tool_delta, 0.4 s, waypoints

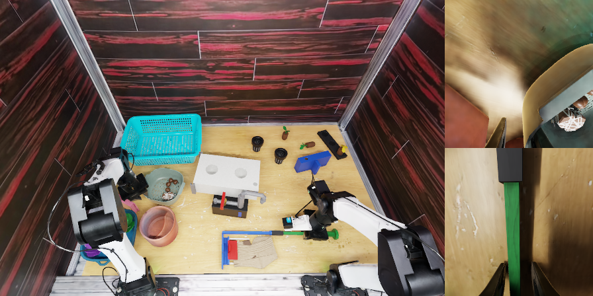R 296 867 293, -18 98 -6, 3 6 100, 27. L -327 834 434, 14 99 8, 84 -16 52, 27. Camera 882, -1 78 63, 100 1 0

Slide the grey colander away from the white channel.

R505506501497502498501 L502506494498502500501
